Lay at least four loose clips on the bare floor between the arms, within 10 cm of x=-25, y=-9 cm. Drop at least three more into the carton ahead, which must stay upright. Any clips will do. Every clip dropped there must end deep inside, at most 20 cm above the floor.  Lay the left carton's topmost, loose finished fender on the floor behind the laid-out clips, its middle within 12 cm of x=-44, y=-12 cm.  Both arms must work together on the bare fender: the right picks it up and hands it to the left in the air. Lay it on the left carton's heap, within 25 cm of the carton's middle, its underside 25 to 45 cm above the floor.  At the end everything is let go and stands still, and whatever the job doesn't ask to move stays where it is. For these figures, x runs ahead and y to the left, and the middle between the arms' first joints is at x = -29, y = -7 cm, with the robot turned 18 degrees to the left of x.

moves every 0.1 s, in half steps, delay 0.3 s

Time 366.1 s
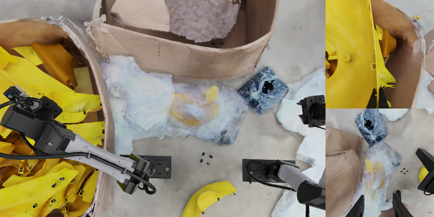C580 R622745292491597522517523404039 L397709289455571554570490571002

L425494432491468502498
L427496432491468504498
L427502432491468502498
L429506431491468502498
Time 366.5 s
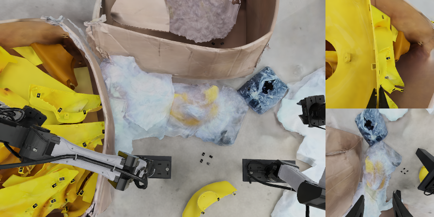C580 R622745292491597522517523404039 L386710280449574544558491581002

L429510431491468502498
L433520432493470503498
L435526434493472503498
L438532437493472503498
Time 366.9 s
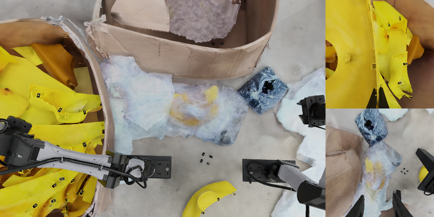C580 R622745292491597522517523404039 L375713270445577534545492589002

L452558448495476497498
L464580457495480495498
L480592463497484493498
L494582470499486496498
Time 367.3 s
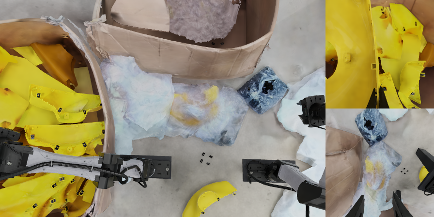C580 R622745292491597522517523404039 L365717262440575527534493594002

L504562474500490502498
L509550479501492506498
L510550482501494506498
L510554484499494504498
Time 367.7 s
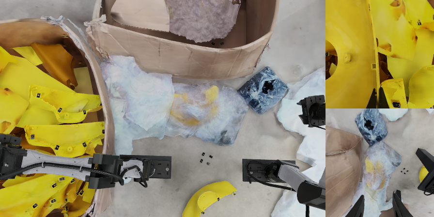C580 R622745292491597522517523404039 L361738259444580524528490595002

L509550488499494504498
L508534490499496504498
L508520490499496506498
L504508491500496508498
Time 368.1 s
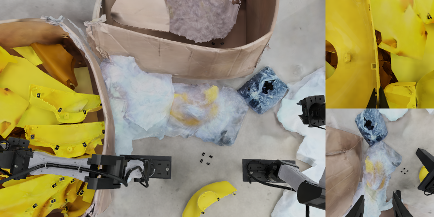C580 R622745292491597522517523404039 L361751258444579524527490596002

L502504490498496508498
L504500491499496506498
L502498490499496506498
L502496490499496506498
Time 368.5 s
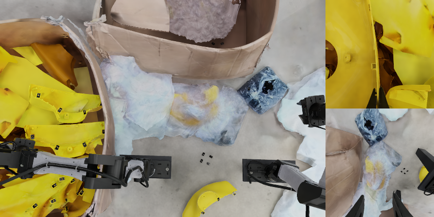C580 R622745292491597522517523404039 L362758258444579524526489596002

L503500488499496506498
L505504489497496505498
L505508489
L507506489
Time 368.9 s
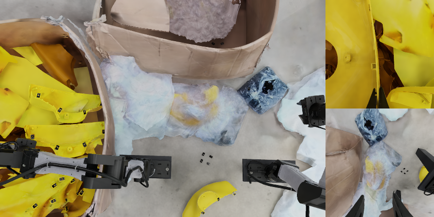C580 R622745292491597522517523404039 L362759258443578525527489596002

L507504489
L507504489
L507504489
L507502489
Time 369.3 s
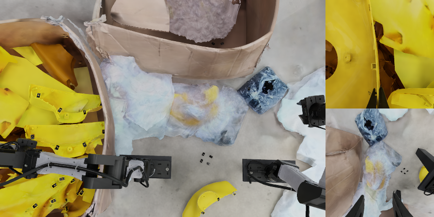C580 R622745292491597522517523404039 L361760258441577525527489596002

L507502489
L507502489
L504502491
L502504492
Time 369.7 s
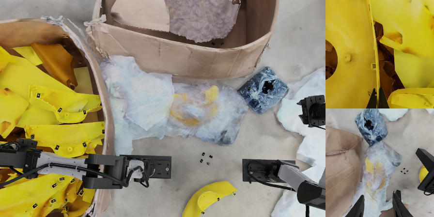C580 R622745292491597522517523404039 L362760258441577525527490596002

L501504494
L501504494
L501502494
L501502494
L501504496
L501502496
L501502496
L501502496
hold
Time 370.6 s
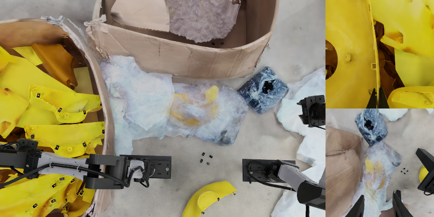C580 R622745292491597522517523404039 L362760257441577524526490596002

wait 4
L500502498500500498533
L500502498500500498533
L495496503502502502520
L494492519505506503500
L493492521505506503500
L496492520505506503500
L511462513505506503500
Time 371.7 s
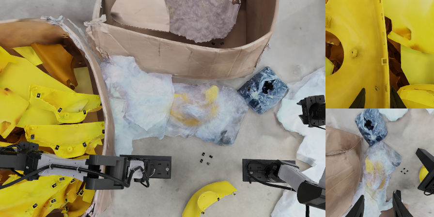C580 R622745292491597522517523404039 L363761254442579519522493597034

L526430502503504503500
L536386496503504503500
L526340494503504513500
L514314493502504519500
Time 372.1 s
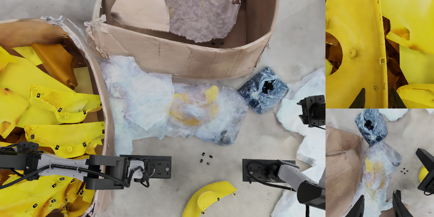C580 R622745292491597522517523404039 L366761254445581521523491597034

L513314489502502519500
L507342489501502515500
L504370491501500513500
L495424493502500511500
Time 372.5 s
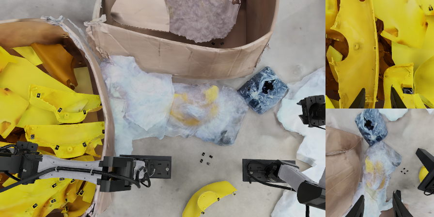C580 R622745292491597522517523404039 L372738253446581522524490596034

L489472495
L491500496
L491500496
L493498496
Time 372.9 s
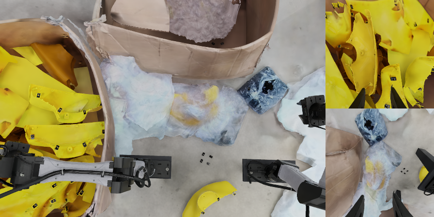C580 R622745292491597522517523404039 L373721253441577523525491596034

L493498496
L495496497
L496494499
L498494500
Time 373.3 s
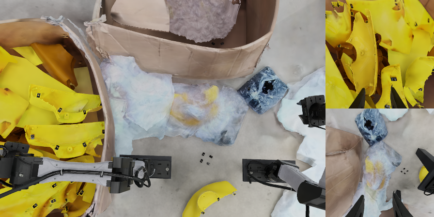C580 R622745292491597522517523404039 L373722252441578523525490596034

hold
hold
hold
hold
